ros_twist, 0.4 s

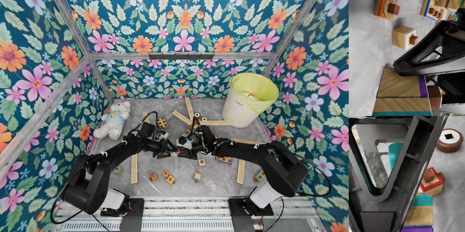R 243 31 104, -6 86 -51, 99 0 -11, 31. L 236 71 127, -7 -85 -52, 7 -52 85, 61. Camera -46 62 799, 62 0 -78, 0 -100 0

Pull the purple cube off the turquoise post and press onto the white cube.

right_twist: {linear: {x: 0.001, y: 0.000, z: -0.001}, angular: {x: 0.00, y: 0.00, z: 0.00}}
right_gripper: {position: 0.000}
left_twist: {linear: {x: 0.000, y: 0.000, z: 0.000}, angular: {x: 0.00, y: 0.00, z: 0.00}}
left_gripper: {position: 0.062}
